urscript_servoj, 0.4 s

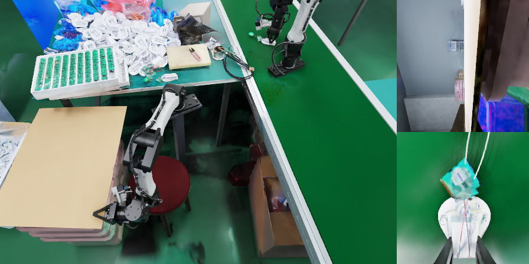R joints -19 89 44 -46 -1 -54, 216 -381 20, 0 2 -100, 58 -82 -2, 25. L joints 137 175 93 69 75 102, -246 763 -110, 48 88 -6, -1 -7 -100, 3. Camera -664 572 818, 51 -29 -81, -47 -88 2
servoj([-0.3326, 1.5508, 0.7651, -0.7956, -0.0141, -0.9444]) # right
rq_move(186) # right
servoj([2.3857, 3.0514, 1.6162, 1.2030, 1.3091, 1.7739]) # left
rq_move(246) # left

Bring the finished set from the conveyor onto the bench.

servoj([-0.3752, 1.4098, 0.9503, -1.1123, -0.0142, -0.9884]) # right
rq_move(255) # right
servoj([2.3782, 3.0993, 1.6396, 1.2276, 1.2838, 1.7726]) # left
rq_move(206) # left
